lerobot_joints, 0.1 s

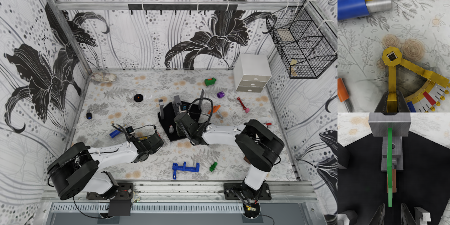R joints 49 104 52 0 23 28, 323 -31 49, 67 16 -72, 23 -97 0, 24. L joints -52 80 32 -35 -29 -78, 199 200 29, 47 25 -85, 48 -88 1, 10. Camera -125 39 903, 52 1 -86, 0 -100 -1
{"right_j1.pos": 49.2, "right_j2.pos": 103.9, "right_j3.pos": 51.8, "right_j4.pos": -0.2, "right_j5.pos": 23.4, "right_j6.pos": 27.5, "right_grip.pos": 26, "left_j1.pos": -51.5, "left_j2.pos": 80.2, "left_j3.pos": 31.9, "left_j4.pos": -35.1, "left_j5.pos": -29.4, "left_j6.pos": -78.2, "left_grip.pos": 11}

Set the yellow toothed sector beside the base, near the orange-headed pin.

{"right_j1.pos": 49.2, "right_j2.pos": 103.9, "right_j3.pos": 51.8, "right_j4.pos": -0.2, "right_j5.pos": 23.4, "right_j6.pos": 27.5, "right_grip.pos": 26, "left_j1.pos": -51.8, "left_j2.pos": 82.3, "left_j3.pos": 31.9, "left_j4.pos": -34.2, "left_j5.pos": -29.7, "left_j6.pos": -78.9, "left_grip.pos": 0}
